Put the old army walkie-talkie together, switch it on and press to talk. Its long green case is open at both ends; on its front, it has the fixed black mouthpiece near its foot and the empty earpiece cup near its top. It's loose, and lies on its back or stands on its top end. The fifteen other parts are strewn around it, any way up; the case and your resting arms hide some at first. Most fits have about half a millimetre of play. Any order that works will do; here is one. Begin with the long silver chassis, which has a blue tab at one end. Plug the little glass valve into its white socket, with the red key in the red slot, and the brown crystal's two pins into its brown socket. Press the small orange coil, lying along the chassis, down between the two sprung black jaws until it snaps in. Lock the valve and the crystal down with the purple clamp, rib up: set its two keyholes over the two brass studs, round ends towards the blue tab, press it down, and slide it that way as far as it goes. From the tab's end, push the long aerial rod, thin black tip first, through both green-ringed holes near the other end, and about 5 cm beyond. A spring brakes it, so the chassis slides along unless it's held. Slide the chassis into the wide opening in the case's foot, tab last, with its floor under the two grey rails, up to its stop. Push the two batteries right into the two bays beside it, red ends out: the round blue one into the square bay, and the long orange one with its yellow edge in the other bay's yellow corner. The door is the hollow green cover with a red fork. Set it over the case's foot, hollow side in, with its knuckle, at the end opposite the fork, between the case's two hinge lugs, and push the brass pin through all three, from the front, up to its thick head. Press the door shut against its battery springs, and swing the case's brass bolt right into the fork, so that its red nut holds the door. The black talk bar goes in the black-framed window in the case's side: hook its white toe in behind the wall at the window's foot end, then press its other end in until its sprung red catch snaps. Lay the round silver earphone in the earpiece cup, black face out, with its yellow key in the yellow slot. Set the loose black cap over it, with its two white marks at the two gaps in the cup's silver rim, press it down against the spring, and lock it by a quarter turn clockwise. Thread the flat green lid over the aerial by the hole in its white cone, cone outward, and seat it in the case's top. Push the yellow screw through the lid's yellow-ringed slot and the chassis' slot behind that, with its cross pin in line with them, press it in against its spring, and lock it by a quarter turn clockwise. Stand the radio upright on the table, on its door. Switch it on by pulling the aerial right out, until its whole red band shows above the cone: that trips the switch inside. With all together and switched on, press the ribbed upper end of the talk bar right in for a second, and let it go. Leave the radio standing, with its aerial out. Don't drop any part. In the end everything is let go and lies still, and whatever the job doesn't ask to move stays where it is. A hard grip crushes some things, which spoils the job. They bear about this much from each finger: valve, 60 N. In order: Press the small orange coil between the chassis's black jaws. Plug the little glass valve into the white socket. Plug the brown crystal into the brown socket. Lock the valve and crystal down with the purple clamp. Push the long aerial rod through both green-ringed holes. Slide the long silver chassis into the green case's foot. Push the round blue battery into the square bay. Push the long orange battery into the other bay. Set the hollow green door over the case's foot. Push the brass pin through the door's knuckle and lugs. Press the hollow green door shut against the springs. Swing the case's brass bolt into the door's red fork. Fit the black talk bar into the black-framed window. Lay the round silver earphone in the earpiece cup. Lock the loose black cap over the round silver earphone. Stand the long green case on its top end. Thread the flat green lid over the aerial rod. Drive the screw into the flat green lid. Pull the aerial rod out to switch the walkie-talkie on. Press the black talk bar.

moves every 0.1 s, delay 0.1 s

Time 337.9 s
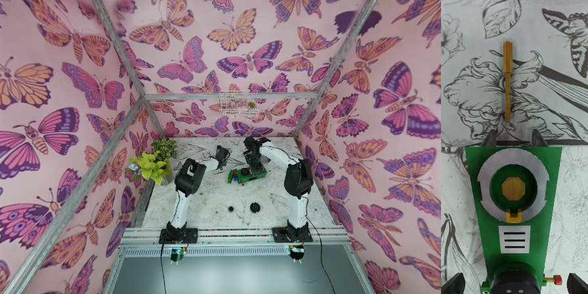C550 R551698369501600501528501404092 L497717401499577564600500502031

L493475511510498502500
L493476510509498502500
L494478508508498501500
L496484506505499501500
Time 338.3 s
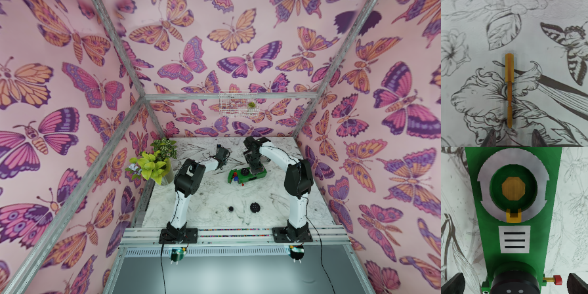C550 R551698369501600501528501404092 L496713403498573569600501502031

L497493503
L498501500
L499504499
L499504499
